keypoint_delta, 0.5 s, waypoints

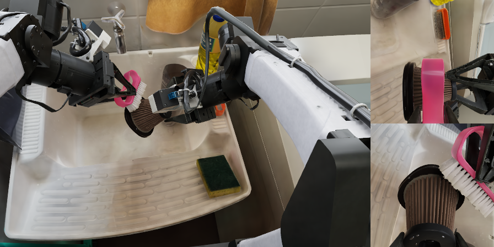R 9 464 282, -74 68 5, -32 -41 86, 46. L -72 427 288, 68 70 23, 72 -69 -1, 22. Camera 870, 9 88 47, 99 -10 0

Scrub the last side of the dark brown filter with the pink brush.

R500501499486482538515519461 L507503487477524502507493500
